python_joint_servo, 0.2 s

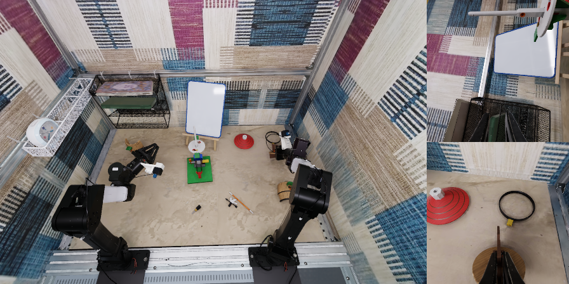R joints -21 108 64 8 -25 -18, 493 -420 91, 82 13 -56, 16 -99 0, 4. L joints -1 97 32 79 38 82, 410 195 228, 76 -63 18, 14 -11 -98, 19. Camera -107 -65 902, 62 -1 -78, -2 -100 -1
right.servo_j([-0.362, 1.893, 1.118, 0.135, -0.429, -0.313])
right.gripper.move(0.004)
left.servo_j([-0.017, 1.694, 0.564, 1.380, 0.664, 1.431])
left.gripper.move(0.019)

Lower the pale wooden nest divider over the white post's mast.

right.servo_j([-0.319, 1.872, 1.130, 0.130, -0.380, -0.297])
right.gripper.move(0.000)
left.gripper.move(0.020)
